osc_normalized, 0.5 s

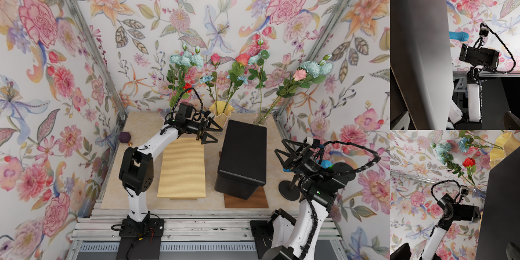R 226 -277 349, 76 65 3, 17 -15 -97, 92. L 323 -39 297, -30 -95 -10, -10 -8 99, 93. Camera -127 67 878, 64 -1 -77, 0 -100 1

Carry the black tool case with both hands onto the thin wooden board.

[-0.003, -0.003, 0.004, -0.003, 0.001, 0.008, -1.00, -0.004, 0.003, 0.002, 0.005, 0.004, 0.003, -1.00]
